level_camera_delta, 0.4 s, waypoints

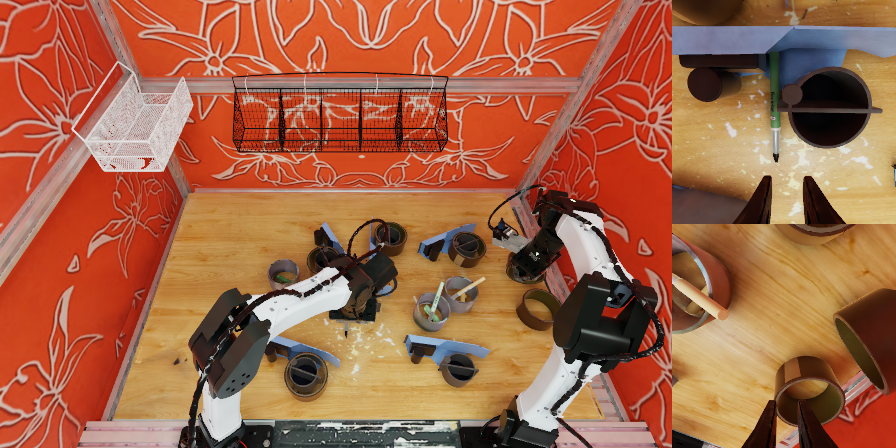R 463 770 473, -1 100 3, 81 -1 59, 16. L 40 810 388, 3 97 23, 100 -1 -6, 23. Camera 894, 0 77 64, 100 0 0

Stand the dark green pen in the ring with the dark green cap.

R509518479498499498499 L490513491495500502499
